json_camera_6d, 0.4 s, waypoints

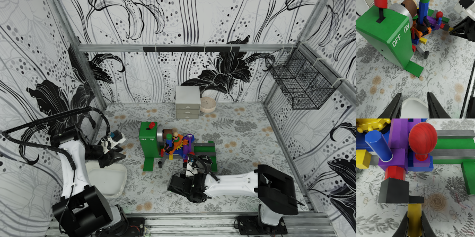R 58 269 833, 0 -8 100, 100 3 0, 15. L -242 148 732, 63 19 76, 48 67 -56, 33. Camera 884, 0 -64 -77
{"right": {"position": [0.058, 0.269, 0.833], "rotation": [0.028, -0.997, -0.076, 1.000, 0.028, -0.003], "gripper": 0.015}, "left": {"position": [-0.242, 0.148, 0.732], "rotation": [0.615, -0.714, -0.335, 0.477, 0.675, -0.563], "gripper": 0.033}}

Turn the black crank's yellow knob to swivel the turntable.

{"right": {"position": [0.045, 0.282, 0.837], "rotation": [0.045, -0.999, -0.022, 0.998, 0.044, 0.053], "gripper": 0.000}, "left": {"position": [-0.242, 0.148, 0.732], "rotation": [0.614, -0.714, -0.336, 0.478, 0.675, -0.563], "gripper": 0.032}}
